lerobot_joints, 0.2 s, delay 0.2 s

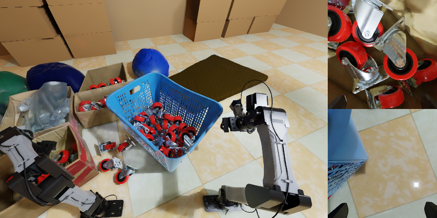R joints -13 78 98 -83 -7 -11, 279 -350 297, 46 2 -89, 1 -100 -2, 92. L joints 55 95 89 -72 2 -30, 203 588 170, 14 15 -98, 99 -10 13, 91. Camera -90 13 833, 68 -4 -73, -4 -100 1
{"right_j1.pos": -12.7, "right_j2.pos": 77.7, "right_j3.pos": 98.1, "right_j4.pos": -83.5, "right_j5.pos": -7.1, "right_j6.pos": -11.1, "right_grip.pos": 100, "left_j1.pos": 54.8, "left_j2.pos": 95.3, "left_j3.pos": 88.7, "left_j4.pos": -71.6, "left_j5.pos": 1.7, "left_j6.pos": -30.4, "left_grip.pos": 98}

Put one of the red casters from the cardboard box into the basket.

{"right_j1.pos": -12.7, "right_j2.pos": 77.7, "right_j3.pos": 98.1, "right_j4.pos": -83.5, "right_j5.pos": -7.1, "right_j6.pos": -11.1, "right_grip.pos": 100, "left_j1.pos": 52.4, "left_j2.pos": 103.6, "left_j3.pos": 84.5, "left_j4.pos": -63.2, "left_j5.pos": 6.4, "left_j6.pos": -44.1, "left_grip.pos": 100}
